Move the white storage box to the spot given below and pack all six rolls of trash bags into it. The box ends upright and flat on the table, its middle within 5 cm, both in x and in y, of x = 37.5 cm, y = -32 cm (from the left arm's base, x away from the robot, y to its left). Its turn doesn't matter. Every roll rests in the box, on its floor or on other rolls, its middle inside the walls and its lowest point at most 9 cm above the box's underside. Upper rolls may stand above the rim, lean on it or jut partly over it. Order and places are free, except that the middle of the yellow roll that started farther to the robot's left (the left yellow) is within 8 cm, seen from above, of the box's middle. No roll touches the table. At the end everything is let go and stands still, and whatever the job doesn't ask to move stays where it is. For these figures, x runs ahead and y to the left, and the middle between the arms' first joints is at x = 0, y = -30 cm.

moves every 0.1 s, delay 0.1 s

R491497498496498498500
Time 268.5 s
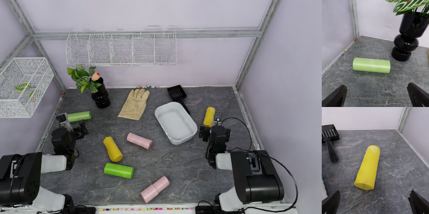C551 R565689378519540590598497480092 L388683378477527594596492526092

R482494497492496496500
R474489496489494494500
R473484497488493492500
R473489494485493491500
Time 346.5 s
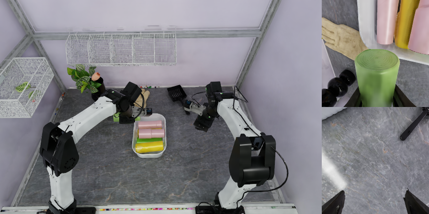C551 R545675377482594528552485584079 L459676386496592538507538408040

hold
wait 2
R509501501500502500500 L512499502
R517500502500505500500 L523499504499501500490
R527500503500508500500 L532501504
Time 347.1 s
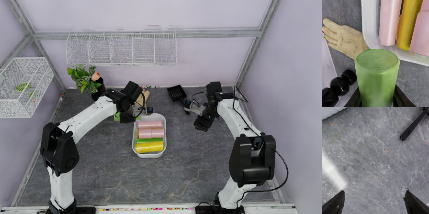C551 R546676377482594528553485584079 L463674387497591541507541409040

R535500504500510499500 L532506501496502501490
R526500503500508499500 L525509497495501502490
R514500501500504499500 L521509497495500503490
R506499501 L518508497495500503490
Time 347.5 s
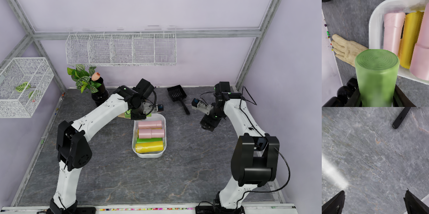C551 R554676377484594530560485579079 L475674390500591541505541409040

R503499501 L517508497495500503490
R503499501 L516512496495500503490
R504500501 L516516496495501504490
R504500501 L514528495495501504490
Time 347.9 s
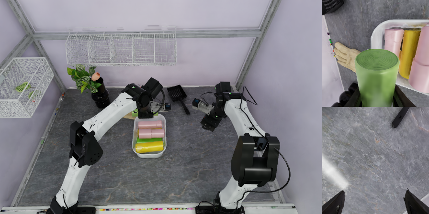C551 R554676377484594530560485579079 L483674391501592540504540409040

R503499501 L512538496495501504490
R503499501 L505542495495500503490
R503500501 L501544498497499502490
R504499501 L498538499497499502490
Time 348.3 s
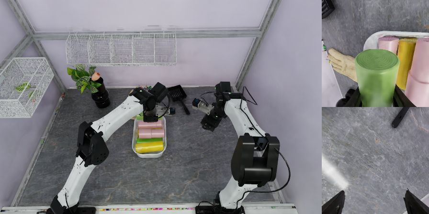C551 R554676377484594530560485579079 L486686389498593536502536407040

R504499501 L499527501
R503500501 L501511503501500499514
R504499501 L500509501501500499514
R504499501 L498508499499500501512
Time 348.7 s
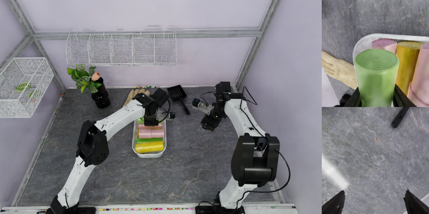C551 R554676377484594530560485579079 L486690390499593537503537407052

R503499501 L497505497
R503500501 L496503497
R504500501 L496503497
R504500501 L496490491
R503499501 L496476485
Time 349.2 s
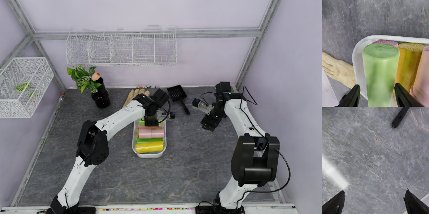C551 R554676377484594530560485579079 L486690390499593537503537407052

R503499501 L496474484
R504499501 L496465481499500500517
R504499501 L494463479499500501517
R503499501 L493461480499499501509
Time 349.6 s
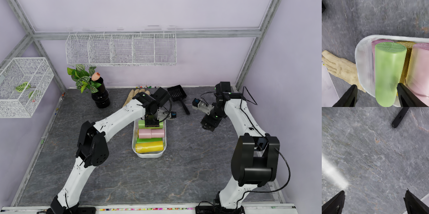C551 R554676377484594530560485579079 L487683387499593537502537407069

R503499501 L493464481
R503500501 L491475483
R504500501 L490481484497500502522
R504499501 L490484486497500502522
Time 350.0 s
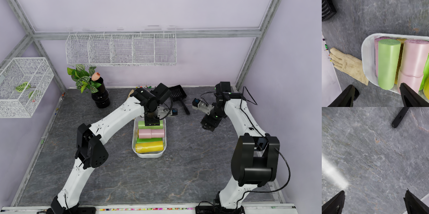C551 R554676377484594530560485579079 L488675384499592538503538408079

R503500501 L492482487497500501512
R503499501 L493484487
R504499501 L494486487497500501500
R503500501 L494490487497500502500
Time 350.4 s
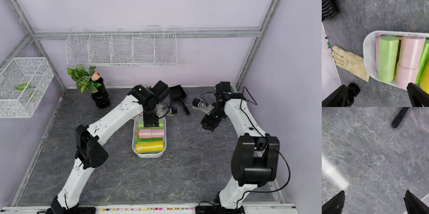C551 R554676377484594530560485579079 L487670383500592539504539408091

R503500501 L494491487497500502500
R504499501 L494494489497500502500
R504499501 L494498490497500503500
R503499501 L494499492497500503500
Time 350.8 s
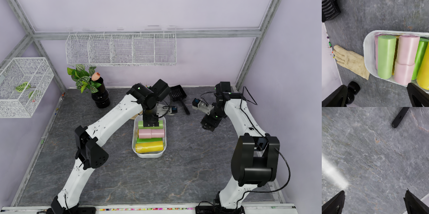C551 R554676377484594530560485579079 L487667382500592539504539408091

R504499501 L494501493497500502500
R504500501 L495503494497500502500
R503499501 L495506494496500503500
R503499501 L495506494496500503500
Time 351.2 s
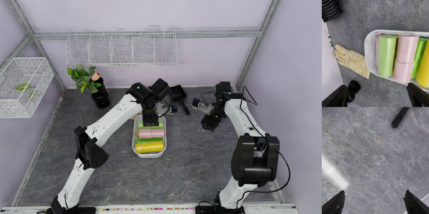C551 R554676377484594530560485579079 L487666382500592539504539408091

R503499501 L495506494496500503500
R504500501 L495509494496500503500
R504499501 L495511494496500503500
R503499501 L495511495496500503500
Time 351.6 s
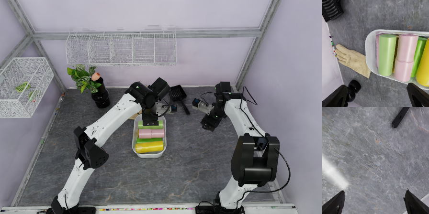C551 R554676377484594530560485579079 L487665381500592539504539408091

R503499501 L496510495496500503500
R503499501 L496507495497500502500
R503500501 L496507495497500502500
R503500501 L496507496497500502500
R503499501 L496506495497500502500
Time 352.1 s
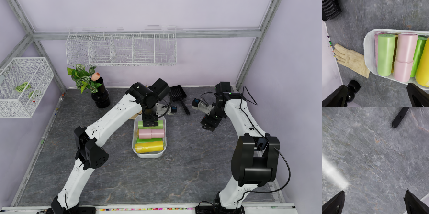C551 R554676377484594530560485579079 L487666381500592539504539408091

R503500501 L496506495497500502500
R503499501 L496506496497500502500
R503500501 L496506496497501502500
R503499501 L496506496497501502500
R503500501 L496506495497501502500
R503500501 L496506496497500502500
R503500501 L496506496497500502500
R503499501 L496506495497500502500
R503500501 L496506495497501502500
R503500501 L496506495497501502500
R503499501 L496506495497501502500
R503499501 L496506495497501502500
R502499501 L496505495497500502500
R502500501 L497503496
R502499501 L497501496
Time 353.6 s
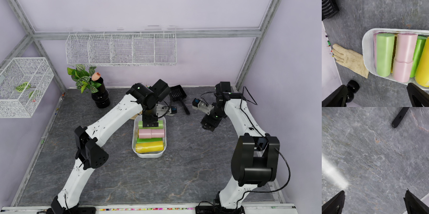C551 R554676377484594530560485579079 L487667381499593538503538407091

R502499501 L497501496
R502500501 L497501496
R503500501 L497501496
R503499501 L497501496
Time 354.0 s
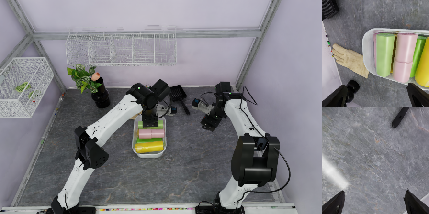C551 R554676377484594530560485579079 L487667381499593538503538407091

R502499501 L497501496
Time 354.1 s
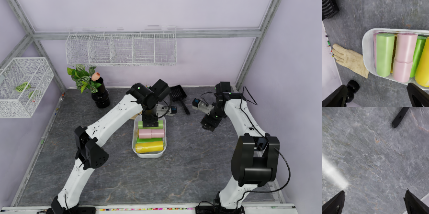C551 R554676377484594530560485579079 L487667381499593538503538407091

done
